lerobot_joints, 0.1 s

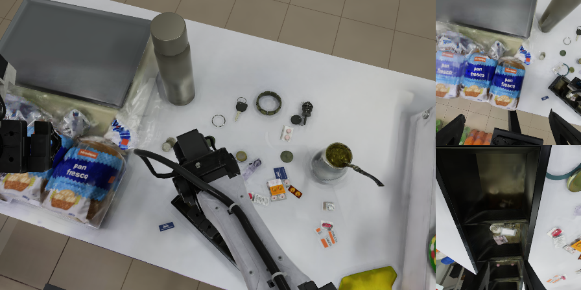R joints 42 117 90 -68 5 -21, 278 24 65, -1 -12 -99, 89 -45 4, 35. L joints 28 79 98 -85 7 12, 254 323 309, 42 9 -90, 25 -97 2, 92. Camera 153 -4 782, 35 11 -93, 30 -96 0
{"right_j1.pos": 42.0, "right_j2.pos": 117.3, "right_j3.pos": 89.7, "right_j4.pos": -67.9, "right_j5.pos": 5.1, "right_j6.pos": -20.8, "right_grip.pos": 38, "left_j1.pos": 27.8, "left_j2.pos": 78.6, "left_j3.pos": 98.0, "left_j4.pos": -85.3, "left_j5.pos": 7.0, "left_j6.pos": 11.9, "left_grip.pos": 100}

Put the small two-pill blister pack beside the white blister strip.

{"right_j1.pos": 41.9, "right_j2.pos": 118.2, "right_j3.pos": 88.2, "right_j4.pos": -67.1, "right_j5.pos": 5.0, "right_j6.pos": -21.1, "right_grip.pos": 36, "left_j1.pos": 27.8, "left_j2.pos": 78.6, "left_j3.pos": 98.0, "left_j4.pos": -85.3, "left_j5.pos": 7.0, "left_j6.pos": 11.9, "left_grip.pos": 100}
